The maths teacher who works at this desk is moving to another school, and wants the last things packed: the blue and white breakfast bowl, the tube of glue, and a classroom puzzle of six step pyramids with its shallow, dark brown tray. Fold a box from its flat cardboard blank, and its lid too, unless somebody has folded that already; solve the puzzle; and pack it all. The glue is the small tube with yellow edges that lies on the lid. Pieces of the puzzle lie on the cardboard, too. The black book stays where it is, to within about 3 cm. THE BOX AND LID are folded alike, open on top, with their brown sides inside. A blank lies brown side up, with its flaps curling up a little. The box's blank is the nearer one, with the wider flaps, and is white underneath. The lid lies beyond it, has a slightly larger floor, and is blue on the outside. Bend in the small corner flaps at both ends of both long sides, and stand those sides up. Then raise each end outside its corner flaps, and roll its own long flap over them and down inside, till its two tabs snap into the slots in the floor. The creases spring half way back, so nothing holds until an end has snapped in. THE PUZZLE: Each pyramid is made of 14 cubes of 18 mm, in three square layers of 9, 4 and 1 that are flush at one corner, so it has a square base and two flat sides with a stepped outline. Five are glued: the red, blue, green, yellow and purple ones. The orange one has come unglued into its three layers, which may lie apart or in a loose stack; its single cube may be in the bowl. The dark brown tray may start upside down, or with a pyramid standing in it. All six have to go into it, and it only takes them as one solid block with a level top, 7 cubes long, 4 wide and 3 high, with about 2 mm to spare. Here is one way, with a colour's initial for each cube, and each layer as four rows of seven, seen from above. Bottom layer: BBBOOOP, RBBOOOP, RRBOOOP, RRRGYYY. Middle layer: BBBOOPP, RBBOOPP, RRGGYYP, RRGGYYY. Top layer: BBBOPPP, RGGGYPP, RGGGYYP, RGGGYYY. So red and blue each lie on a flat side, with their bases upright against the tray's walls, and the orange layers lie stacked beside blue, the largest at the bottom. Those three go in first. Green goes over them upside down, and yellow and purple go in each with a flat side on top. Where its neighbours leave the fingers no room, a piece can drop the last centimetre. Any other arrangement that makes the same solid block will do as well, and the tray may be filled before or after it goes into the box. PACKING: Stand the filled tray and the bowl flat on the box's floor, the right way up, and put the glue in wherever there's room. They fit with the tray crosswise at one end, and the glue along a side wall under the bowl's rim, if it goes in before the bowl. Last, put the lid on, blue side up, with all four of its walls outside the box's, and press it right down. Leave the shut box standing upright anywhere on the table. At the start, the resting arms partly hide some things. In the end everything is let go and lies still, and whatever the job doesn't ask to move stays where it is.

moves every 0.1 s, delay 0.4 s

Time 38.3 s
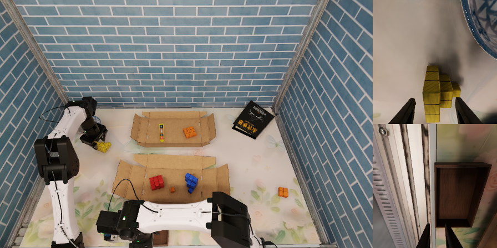C550 R465706292501600500496500600019 L396714395500600501538499592052

L500500497498500500495
L500500497498500500495
L500500498499500500490
L500500500500500500490
L500500500500500500490
L500500500500500500490
L500500500500500500490
L500500500500500500490
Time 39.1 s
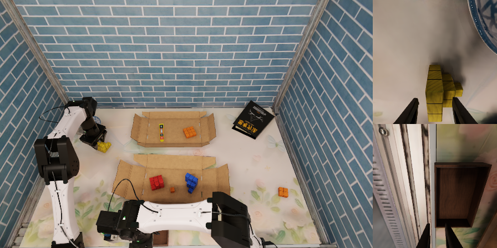C550 R465706292501600500496500600019 L396714394500600500538500592039

L500500500500500500490
L500500500500500500490
L500500500500500500490
L500500500500500500491
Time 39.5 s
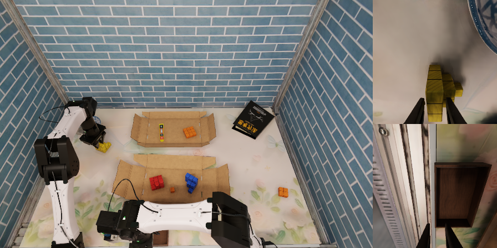C550 R465706292501600500496500600019 L396714394500600500538500592025

L500500500500500500495
L500500500500500500495
L500500500500500500495
L500500500500500500505
